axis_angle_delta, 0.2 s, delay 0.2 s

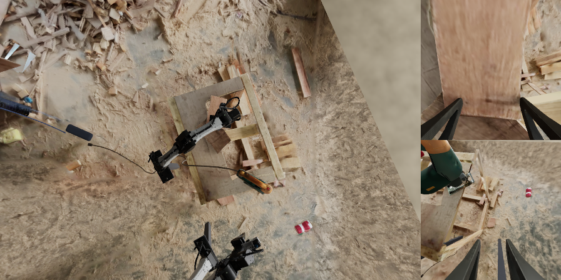R 262 -277 903, 59 11 -80, 5 -99 -10, 40. L 466 378 762, -2 22 -97, 82 -55 -14, 90. Camera 280 156 2164, 6 10 -99, 88 -48 0

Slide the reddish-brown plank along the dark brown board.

right position: 0.0 0.0 0.0; rotation: -0.21 -0.42 0.88 0.1; gripper: 4.0
left position: -1.1 2.8 -2.0; rotation: 0.12 0.34 0.93 11.7; gripper: 9.1
